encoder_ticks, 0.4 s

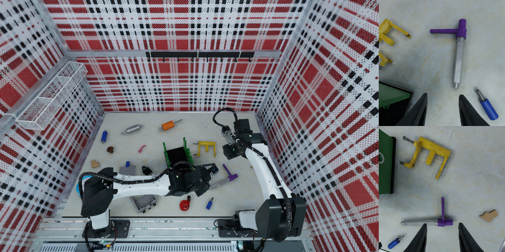R joints 4 76 70 -61 -5 -19, 299 -270 178, 38 12 -92, 39 -92 4, 40. L joints -73 107 76 -19 -16 -6, 185 -150 106, 43 -51 -75, -85 -52 -13, 40. Camera -124 -71 879, 65 0 -76, 0 -100 0
2088,2918,2839,1358,1988,1836,40,1220,3267,2911,1830,1871,1979,40

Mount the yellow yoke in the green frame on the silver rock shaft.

2076,2823,2799,1358,2027,1957,41,1208,3381,2984,1894,1894,2033,39
